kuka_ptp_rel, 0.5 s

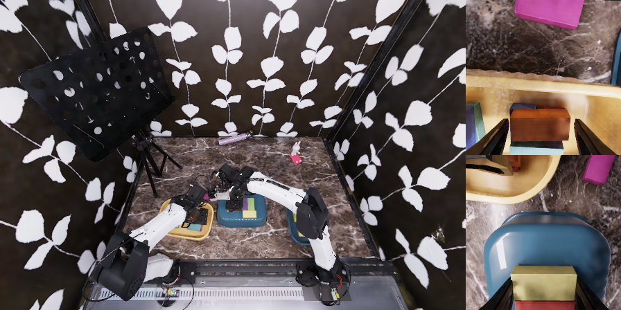R joints 52 122 106 -64 -7 -37, 260 65 88, -1 21 -98, 100 -1 -1, 60. L joints -23 73 38 -42 -5 -18, 214 224 33, 20 -1 -98, -9 -100 -1, 75. Camera -101 71 899, 62 -2 -78, -1 -100 2

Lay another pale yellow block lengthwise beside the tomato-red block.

R: PTP_REL {A1 -0.04, A2 -0.08, A3 -0.20, A4 0.13, A5 0.00, A6 -0.04}
R: GRIP(50.2)
L: GRIP(75.3)
